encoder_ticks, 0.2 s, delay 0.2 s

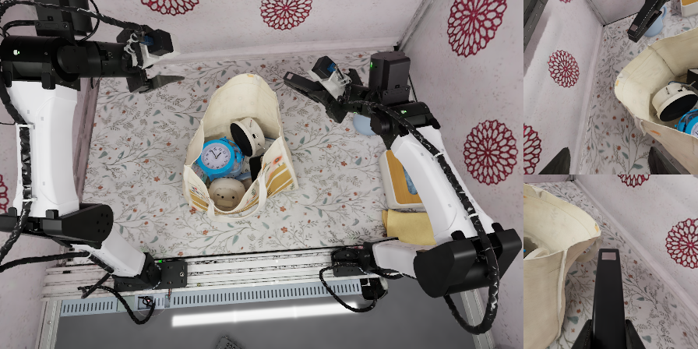R joints 7 81 72 -27 -31 -37, 390 -165 289, 63 60 -50, 77 -58 27, 23. L joints -7 107 131 -73 41 72, 404 142 394, 41 -71 -57, -87 -12 -49, 61. Camera -9 -17 845, 33 -1 -94, -7 -100 -1
2124,2970,2869,1736,1690,1626,23,1971,3265,3544,1216,2513,2873,61

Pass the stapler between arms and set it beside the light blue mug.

2095,2927,2703,1917,1791,1764,0,1976,3270,3545,1203,2518,2876,62
